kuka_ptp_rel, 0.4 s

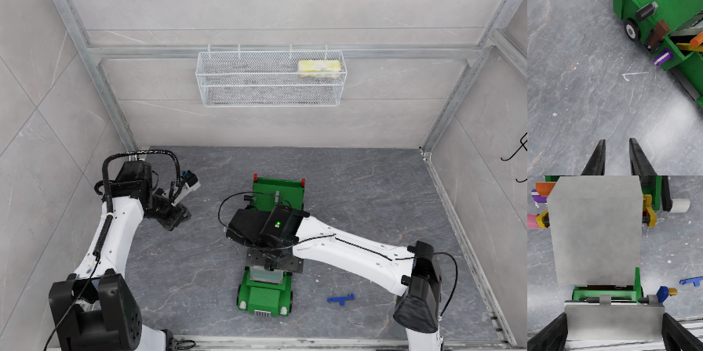R joints 65 113 108 -78 15 72, 211 39 178, 27 -2 -96, -14 -99 -2, 83. L joints 7 85 71 -55 23 47, 339 284 182, 38 -36 -85, -69 -72 0, 24. Camera -111 65 899, 63 0 -78, 0 -100 0

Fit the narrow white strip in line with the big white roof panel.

R: PTP_REL {A1 0.34, A2 0.62, A3 -1.61, A4 1.73, A5 1.21, A6 0.28}
R: GRIP(42.2)
L: GRIP(24.3)
